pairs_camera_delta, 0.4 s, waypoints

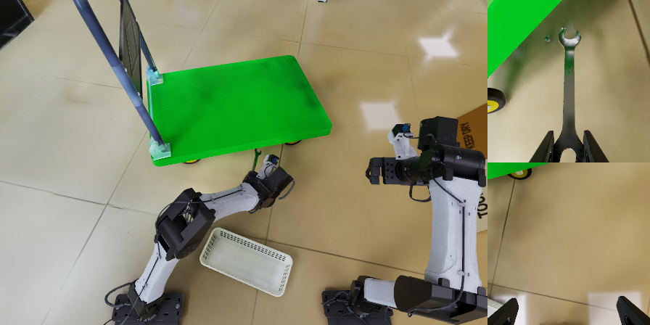R 385 30 735, -3 12 99, 100 3 2, 95. L 33 53 986, -18 -29 94, 84 46 31, 30. Camera 931, 1 -56 -83

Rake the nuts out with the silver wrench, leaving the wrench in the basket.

R: position x=+0 y=+0 z=+0 | L: position x=-11 y=-39 z=+12 rotation rx=+5.8 ry=-32.5 rz=+33.4 grip=-30
